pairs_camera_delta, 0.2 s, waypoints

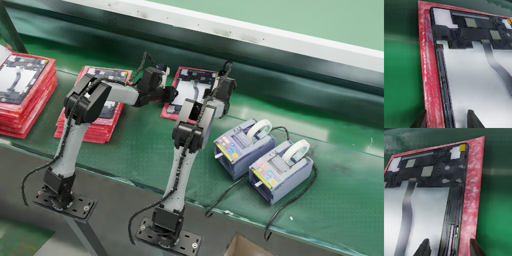R 77 -127 1539, -15 -26 95, 95 23 21, 40. L -81 -142 1563, 50 -12 86, 86 10 -50, 40. Camera 1203, -1 -59 -81

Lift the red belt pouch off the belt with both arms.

R: position x=-61 y=-21 z=-52 rotation rx=+3.3 ry=-7.8 rz=-5.0 grip=-1 | L: position x=+10 y=-20 z=-74 rotation rx=+2.8 ry=+4.7 rz=-4.5 grip=-1
